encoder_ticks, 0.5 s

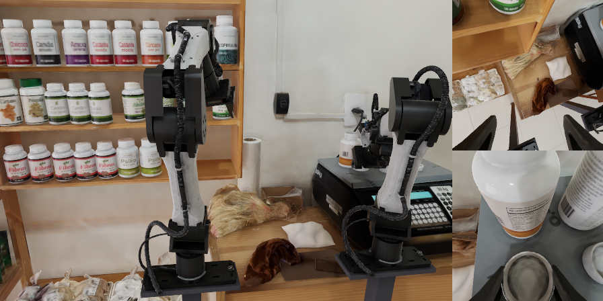R joints -24 72 37 -7 -13 -13, 336 -340 235, 76 -10 -64, -10 -99 2, 48. L joints -11 70 94 -82 13 1, 244 144 430, 47 -31 -83, -31 -93 17, 73. Camera -610 228 604, 95 -12 -30, -12 -99 0
1771,2863,2470,1974,1899,1901,48,1923,2844,3118,1117,2192,2059,73

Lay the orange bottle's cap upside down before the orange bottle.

1770,2867,2462,1985,1896,1903,5,1923,2840,3122,1116,2194,2058,74
